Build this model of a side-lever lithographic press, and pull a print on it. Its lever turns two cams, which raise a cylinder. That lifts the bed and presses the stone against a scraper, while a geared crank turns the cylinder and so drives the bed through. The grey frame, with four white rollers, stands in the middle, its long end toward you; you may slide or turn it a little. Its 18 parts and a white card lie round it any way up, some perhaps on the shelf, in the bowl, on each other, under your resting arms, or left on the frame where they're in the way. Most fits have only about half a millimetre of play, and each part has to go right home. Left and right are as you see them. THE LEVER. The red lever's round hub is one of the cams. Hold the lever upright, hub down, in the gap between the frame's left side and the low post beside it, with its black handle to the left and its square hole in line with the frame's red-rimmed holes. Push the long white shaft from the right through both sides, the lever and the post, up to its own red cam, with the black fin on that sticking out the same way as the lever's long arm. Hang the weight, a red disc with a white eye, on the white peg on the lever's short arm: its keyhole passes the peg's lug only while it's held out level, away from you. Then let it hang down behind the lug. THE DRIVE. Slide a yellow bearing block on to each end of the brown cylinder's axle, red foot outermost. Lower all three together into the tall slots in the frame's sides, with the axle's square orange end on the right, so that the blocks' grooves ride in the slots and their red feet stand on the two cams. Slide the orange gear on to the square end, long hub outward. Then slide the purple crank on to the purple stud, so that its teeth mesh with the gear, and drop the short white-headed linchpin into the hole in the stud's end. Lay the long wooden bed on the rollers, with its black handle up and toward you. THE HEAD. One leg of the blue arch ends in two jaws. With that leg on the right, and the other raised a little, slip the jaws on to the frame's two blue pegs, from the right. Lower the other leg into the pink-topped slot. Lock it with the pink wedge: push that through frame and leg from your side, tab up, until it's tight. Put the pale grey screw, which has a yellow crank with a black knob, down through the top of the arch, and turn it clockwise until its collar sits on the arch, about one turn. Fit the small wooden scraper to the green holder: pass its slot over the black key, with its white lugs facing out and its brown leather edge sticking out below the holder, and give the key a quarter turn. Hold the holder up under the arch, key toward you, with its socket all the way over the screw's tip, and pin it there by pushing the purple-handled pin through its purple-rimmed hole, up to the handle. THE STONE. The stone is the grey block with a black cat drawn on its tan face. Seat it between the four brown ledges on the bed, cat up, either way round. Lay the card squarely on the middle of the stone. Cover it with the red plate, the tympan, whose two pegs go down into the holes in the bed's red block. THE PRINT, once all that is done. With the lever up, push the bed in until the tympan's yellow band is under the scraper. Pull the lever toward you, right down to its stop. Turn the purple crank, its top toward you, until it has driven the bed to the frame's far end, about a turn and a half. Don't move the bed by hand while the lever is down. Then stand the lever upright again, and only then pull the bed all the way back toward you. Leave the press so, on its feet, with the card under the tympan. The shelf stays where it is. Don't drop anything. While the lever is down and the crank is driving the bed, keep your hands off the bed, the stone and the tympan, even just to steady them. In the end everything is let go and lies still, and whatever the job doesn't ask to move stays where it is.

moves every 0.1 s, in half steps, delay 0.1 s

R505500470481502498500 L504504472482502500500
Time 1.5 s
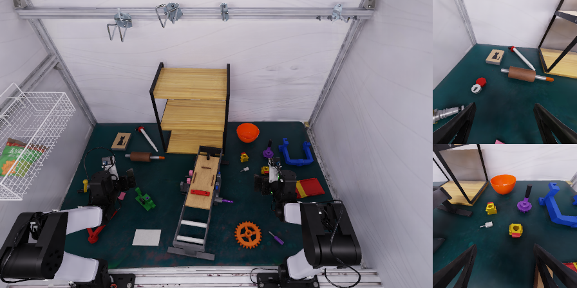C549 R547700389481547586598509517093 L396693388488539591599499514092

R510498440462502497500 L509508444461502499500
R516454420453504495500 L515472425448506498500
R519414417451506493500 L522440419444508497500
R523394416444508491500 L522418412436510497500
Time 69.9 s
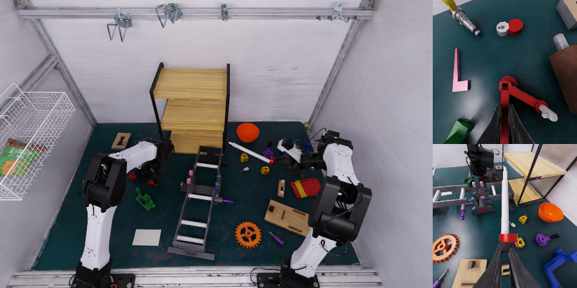C549 R550671382424555533538496593012 L409711392439579511529510595011

L500500500500500500489
L500500500502500500489
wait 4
R505530495502494491490 L501494496498500499490
R508558492504490483490 L503488493
R511598479503484477490 L514478489492498485490
R513626468499480471490 L525470484488498474490
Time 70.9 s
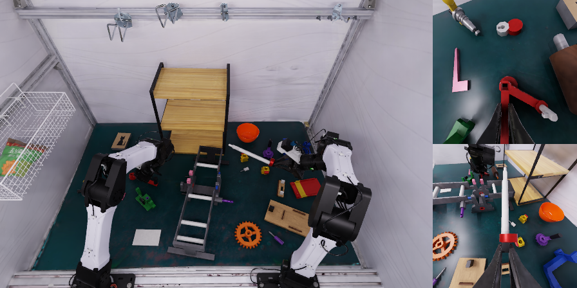C549 R551676381425558532534493594012 L409711391439579511529510595011

R511634460497476472490 L548456478485496454490
R508628457497474472490 L568446476485496438490
R504612456498476476490 L585436476485494421490
R499602453497478478490 L595428477487492409490
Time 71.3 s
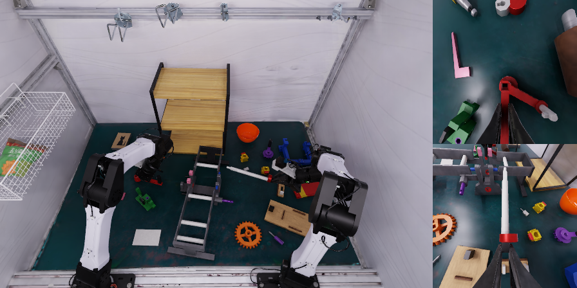C549 R551695374428566522524494597012 L417709389461592503530510595011

R496582458496482482490 L603422482489492402490
R494568465495484487490 L606422481491492399490
R486548477496488491490 L609420482491494399490
R477534483495492495490 L609416484492494399490
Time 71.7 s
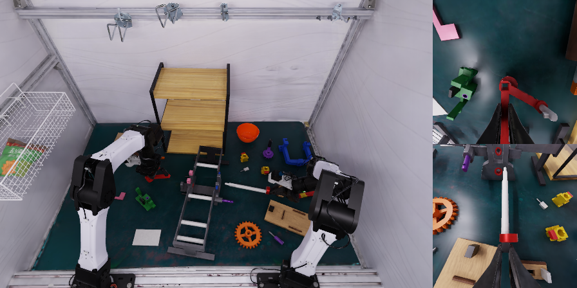C549 R550705369431570516517495598012 L430703386506600495527503596011

R480524486495494497490 L608412489494494399490
R487518489495496497490 L607406493496494398490
R495514489493500497490 L603408494496494398490
R497512486493500497490 L600410495496494398490
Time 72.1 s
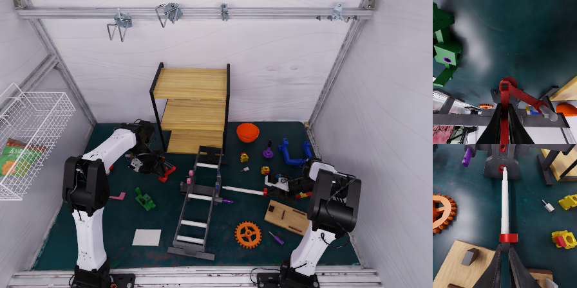C549 R548706369431571515515493599012 L443696384549587490523498597011

R496512484491500498490 L587420496499494410490
R496512484491500498490 L576426500501494419490
R497510488494500499490 L563440504504496437490
R498506490 L552452504504496450490
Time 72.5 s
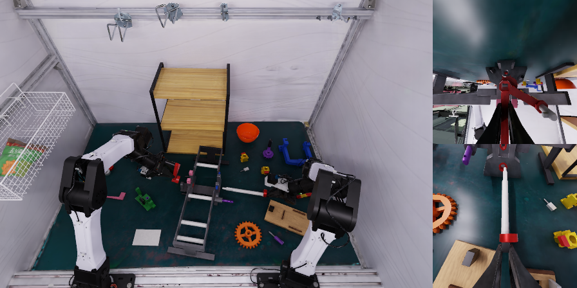C549 R548707368431571514515495599012 L454694382576564488519497598011

R499504494 L542464504506498464490
L533472502506498472490
L528474506507498478490
L528480504506498480490
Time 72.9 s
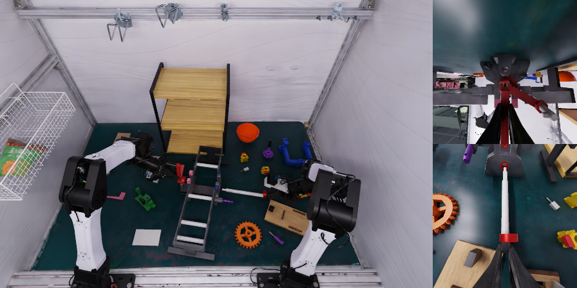C549 R548708368431572513515496599012 L457696381583554489516495599011

L523488501503500487490
L522488499502500489490
L516484500502500491490
L512484499501500494490
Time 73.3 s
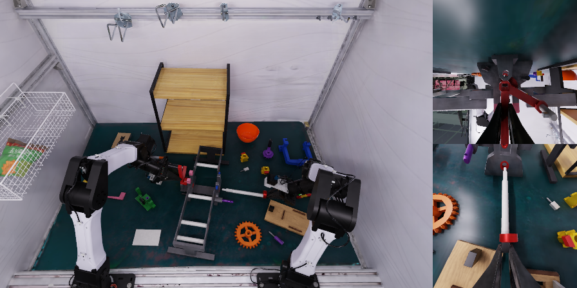C549 R548708368431572513515496599012 L460697381585551489516494598011

L508484500
L508484500
L508484500
L506484501
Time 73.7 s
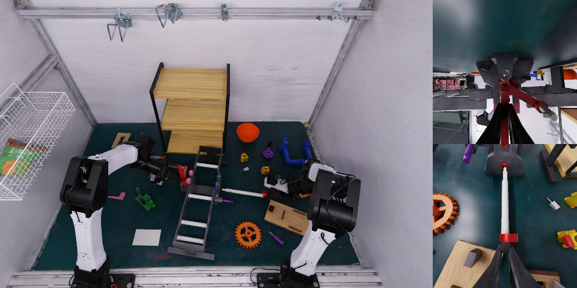C549 R548708368431572513515496599012 L460698380585551489516494598011

L504484501
L503484503
L503484503
L503484503
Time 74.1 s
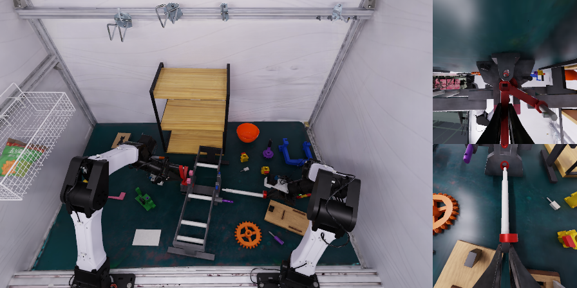C549 R548708367431572513515496599012 L460697380585551489516495599011

L503486503
L503486503
L503488503
L503490503
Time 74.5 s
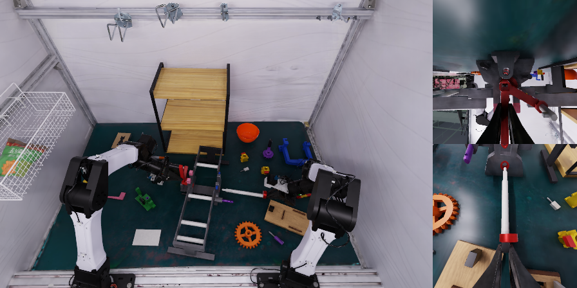C549 R548708367431572513515496599012 L460697380585551489516494599011

L502492501
L502494500
L500496500
hold
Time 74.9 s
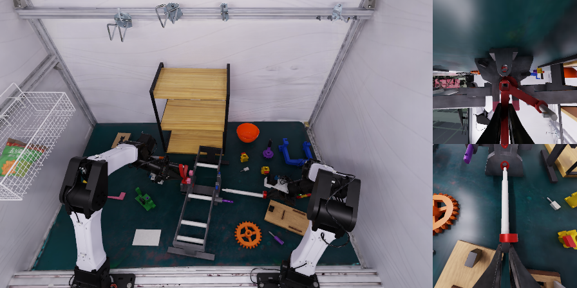C549 R548708367431572513515496599012 L461696381586550489516494599011

hold
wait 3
L499510502502500500490
L499518504
L499526506501498498490
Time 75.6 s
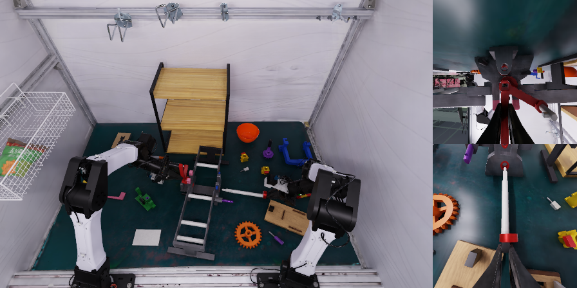C549 R548708367431572513515496599012 L461695381586550490516493598011

L499534506
L498544499496496499490
L497552495492494500490
L496546493490496500490
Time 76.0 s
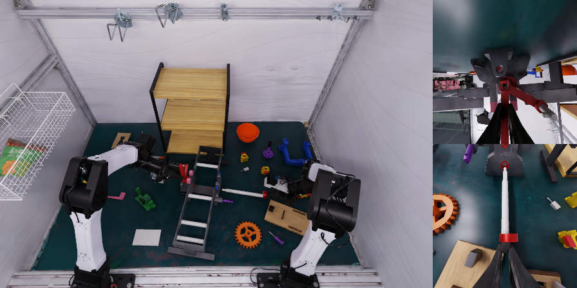C549 R548708367431572513515496599012 L461697381587549491515491598011

L497536497492496502490
L498530500494498501490
L498530499494498501490
L497530497494498501490
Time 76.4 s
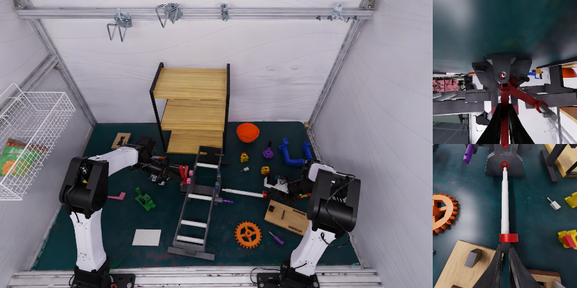C549 R548708367431572513515496599012 L461698381587549492514492599011

L497530497492498502490
L497528497492498502490
L497522497494498501490
L499514496
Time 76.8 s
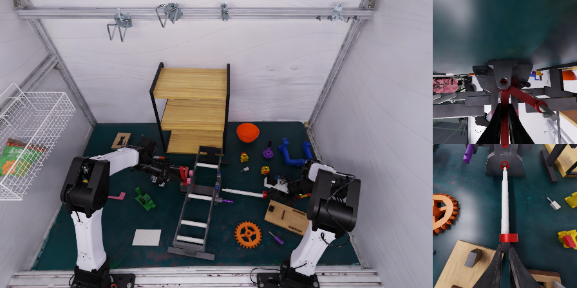C549 R548708367431572513515496599012 L461701381587549491514494599011

L500504498
hold
hold
hold
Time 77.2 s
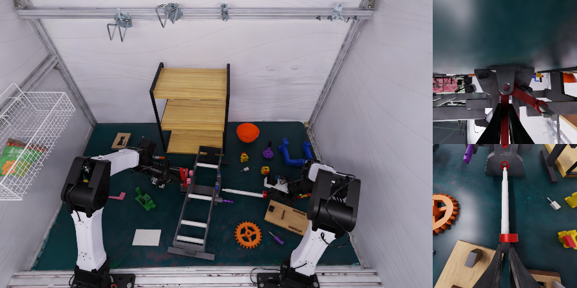C549 R548708367431572513515496599012 L461702381587549491513495599011

L500500502
L500502502
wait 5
L500502502
hold
hold
hold
hold
R487498505
R476498510500504500490
R464498513
R462494515
R464488521506504499490
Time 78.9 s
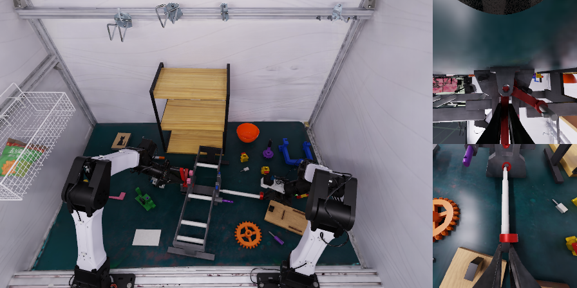C549 R542710367430571510515500599012 L461702381587549491513495599011

R461486519508502498490
R464484521509504496490
R461486517507502496490
R463486519509504496490
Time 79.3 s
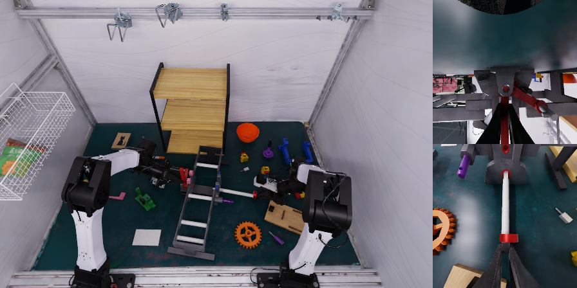C549 R536709368430571510515500599012 L461702381587549491513495599011

R463486519509504496490
R465486519509504496490
R464484521509502496490
R464486521507502496490
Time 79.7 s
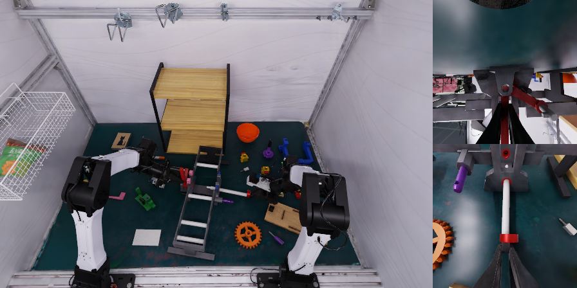C549 R531709369431572510516501599012 L461702381587549491513495599011

R458486520507502496490
R446484523510500500490
R434482526511498504490
R422480527514496507490
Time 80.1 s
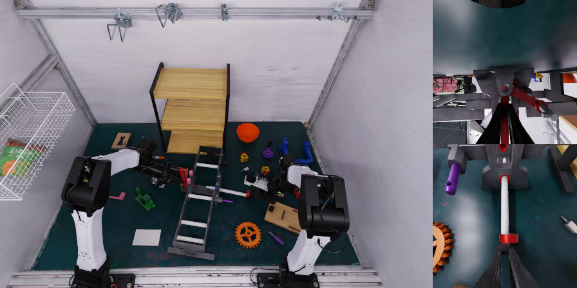C549 R530710369436576511520503598012 L461702381587549491513495599011

R410480528515494511490
R399478524516488515490
R392476522515486521490
R394476521516484525490 L506500499
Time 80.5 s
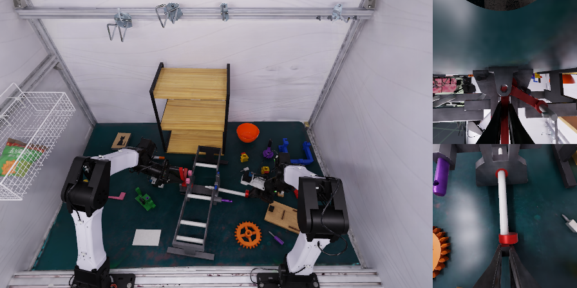C549 R529711370442581512523502597012 L460702381586550492512495599011

R396474521517482527490 L506500499
R398474520517482529490 L505500497
R398474520518482531490 L505500497
R398474520518480531490 L505500497
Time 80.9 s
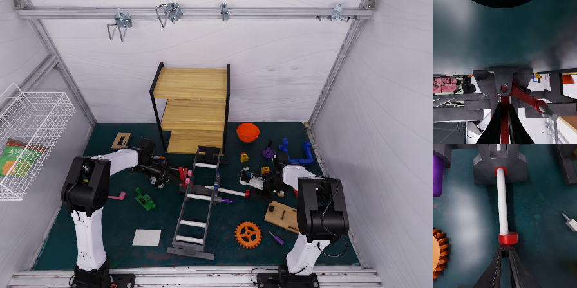C549 R529711370444582512524502597012 L460702381586550492512495599011

R398474520518480531490 L505500497
R398474520518480531490 L505500497
R398474520518480531490 L505500497
R398474520518480531490 L505500497
R398474520518480531490 L503500497
R398474520518480531490 L503500497
R398474520518480531490 L503500497
R398474520518480533490 L503500497
R500500500500500500490 L503500497
L503500497
R504500501 L503500497
R503498503 L503500497
R514498499 L502500500
R525498494500496502490 L500500502
R533500492
R543502492
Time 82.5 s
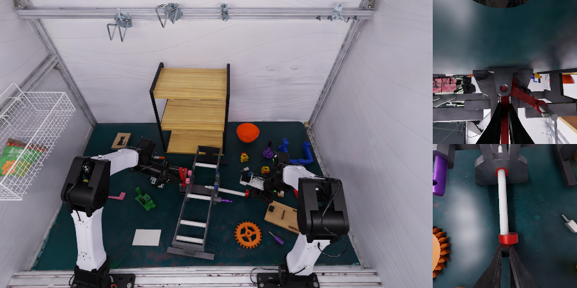C549 R529710370441580512521501598012 L460702381586550491512496599011

R553504491497500495490
R563506489497502488490
R571508489496504484490
R574510491498504482490
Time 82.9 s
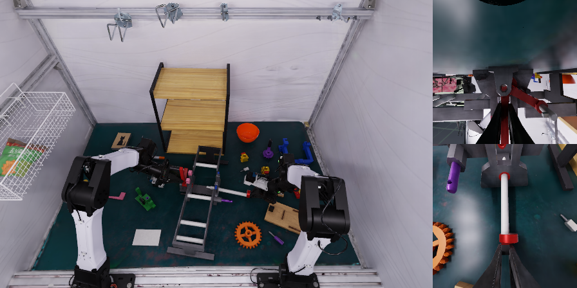C549 R534710368438577510522505597012 L460702381586550491513496599011

R560506500502500483490
R555506506505498485490
R557506507505498485490
R557506507506498484490
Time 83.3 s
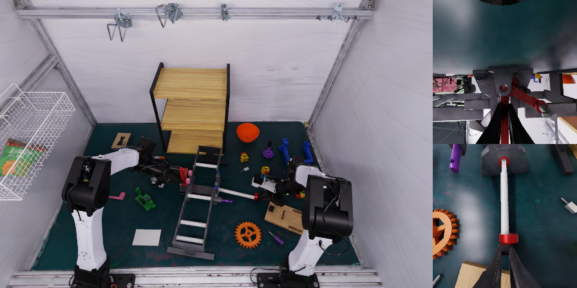C549 R541711366439579510523506597012 L460702381586550491513496599011

R554500510508498482490
R553496514511498477490
R543486517515498470490
R531474519519496469490
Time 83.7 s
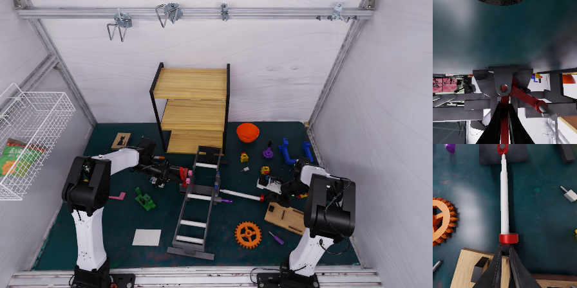C549 R545711365442581510523505597012 L460702381586550491513496599011

R525474519518496473490
R519476518516498482490
R514484515513498487490
R512486516512498489490
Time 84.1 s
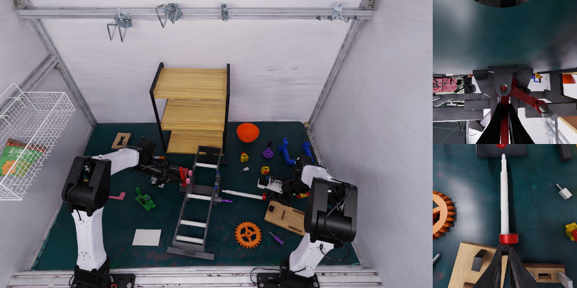C549 R547710366448584512523500597012 L460702381586549491513495599011

R508486517512500489490
R504486518512500489490
R502486518512500489490
R502486518512500489490
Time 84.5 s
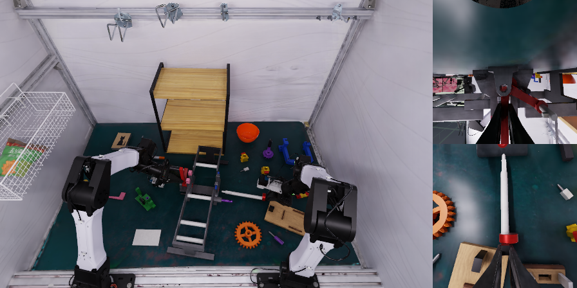C549 R546710366448585512521500598012 L460702381586549491513495599011

R506486517512500491490
R508486517512502491490
R510486516512502491490
R510486516512502491490
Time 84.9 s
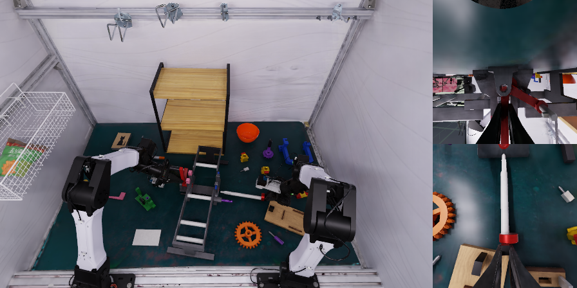C549 R545710366448585511521500598012 L460702381587549491513495599011

R510484518512502491490
R510484518512502491490
R510488516510502491490
R507494511507500494490
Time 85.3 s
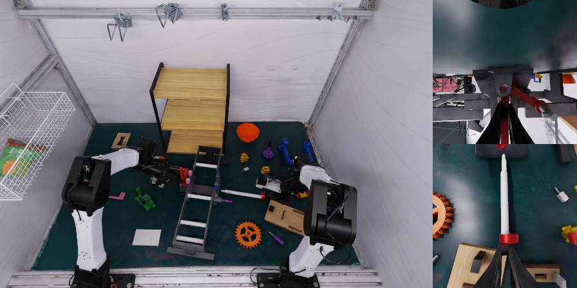C549 R546708367451586515521495598012 L460702381587549491513495599011

R504498507
hold
hold
hold
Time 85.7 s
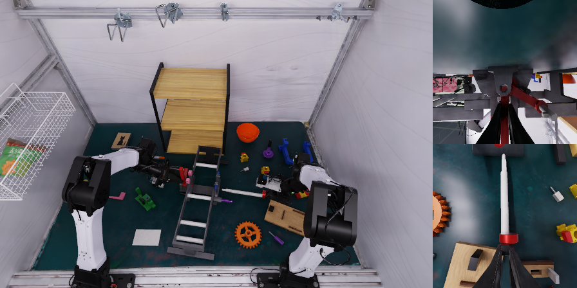C549 R547708367452586516521494597012 L460702381587549491513495599011

hold
R500496498499496506490
R499494496497490515490
R502496500498490517490
R503498503496492519490
R500502498495494515490
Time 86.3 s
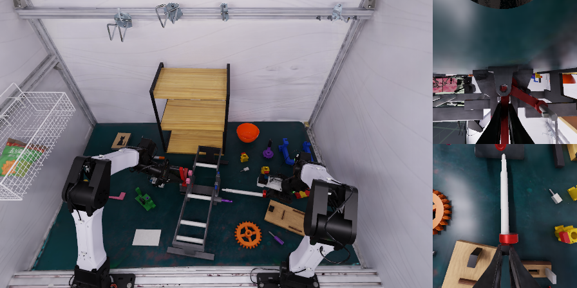C549 R548707368449585515519494598012 L460702381587549491513495599011

R495500495495496514490
R493498496496496511490
R493500497496498511490
R494500499496498511490
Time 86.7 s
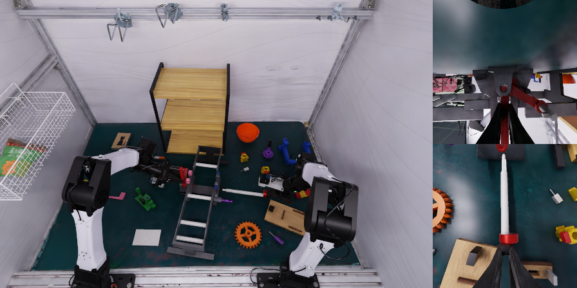C549 R548707368448584514517495598012 L460702381587549491513495599011

R495500497496498511490
R495500497498498509490
R497500497
hold
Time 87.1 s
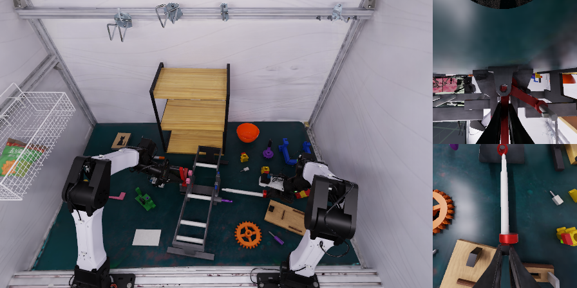C549 R547707368444582512517496599012 L460702381587549491513495599011

hold
hold
hold
hold
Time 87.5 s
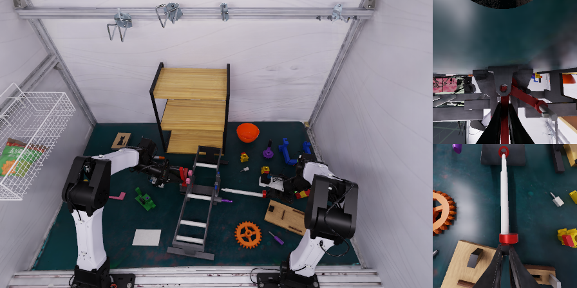C549 R547707368443582512517497599012 L460702381587549491513495599011

R487502505500502498490
R474504510
R463504511
R458504512500504498490
R459504510
R461504507498506499490
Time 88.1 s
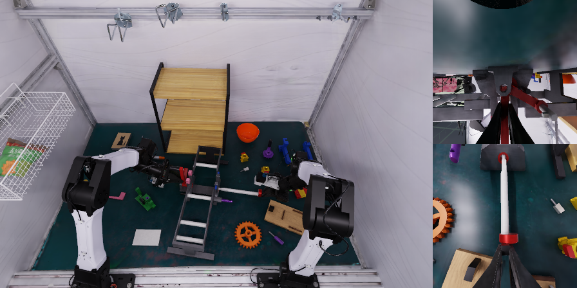C549 R541707369443582511516497599012 L460702381587549491513495599011

R460504505498506499490
R458502506500506498490
R459500508501506498490
R461500507501506498490
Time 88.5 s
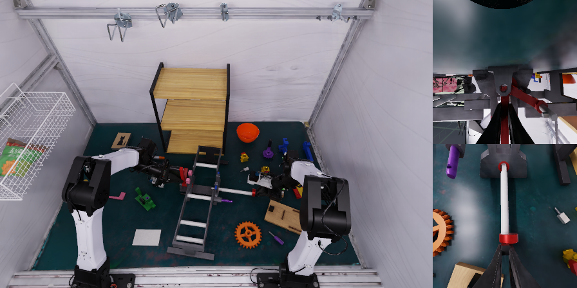C549 R534708370443582509516500599012 L460702381587549491513495599011

R461498509501506498490
R461498509501506498490
R461498509503506497490
R461500509503506497490
